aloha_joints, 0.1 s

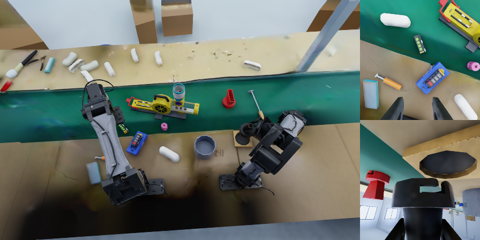R joints -47 83 50 -63 -43 71, 227 -296 96, 46 53 -72, -83 55 -12, 42. L joints 20 69 78 -77 1 1, 235 318 231, 35 12 -93, 33 -94 0, 36. Camera -193 49 982, 48 -1 -88, -6 -100 -2
[0.352, 1.203, 1.368, -1.342, 0.017, 0.013, 0.39, -0.828, 1.443, 0.869, -1.099, -0.756, 1.240, 0.46]

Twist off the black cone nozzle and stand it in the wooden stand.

[0.352, 1.203, 1.368, -1.342, 0.017, 0.013, 0.40, -0.826, 1.475, 0.838, -1.143, -0.731, 1.251, 0.00]
